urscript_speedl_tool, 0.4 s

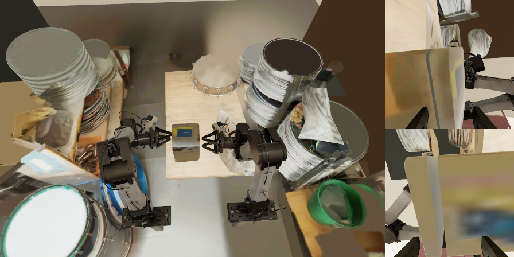R 49 862 447, -100 5 4, 5 100 -5, 68. L -115 831 462, 95 20 24, 22 -97 -7, 50. Camera 964, 0 85 52, 100 1 0

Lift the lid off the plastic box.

speedl(in_tool([-0.001, -0.008, -0.023, 0.01, 0.07, 0.01]), a=5) # right
rq_move(89) # right
speedl(in_tool([-0.005, 0.014, -0.009, 0.07, 0.15, 0.00]), a=5) # left
rq_move(144) # left
